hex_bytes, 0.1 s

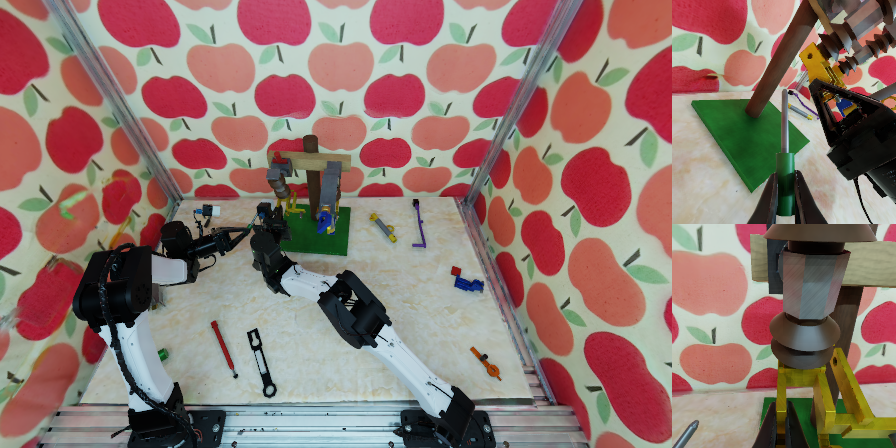R -175 615 576, 10 -10 99, 99 -4 -11, 6. L -283 667 535, 86 5 51, 46 -52 -72, 13. Camera 798, 0 76 65, 100 0 0

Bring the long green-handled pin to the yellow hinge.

80C804811800800800FFF800800800800800800FFF
